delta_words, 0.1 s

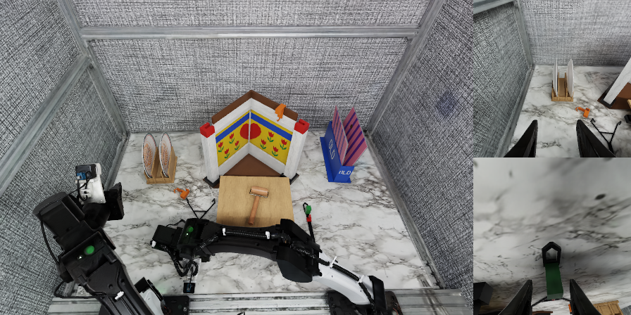R -140 835 312, -11 95 28, -99 -12 2, 40. L -329 557 373, -9 34 94, 100 1 9, 41. Camera 873, 0 76 65, 100 0 0

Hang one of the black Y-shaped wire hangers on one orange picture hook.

R left 2 down 7 away 4 tipaway 0 open 1 L right 0 close 1
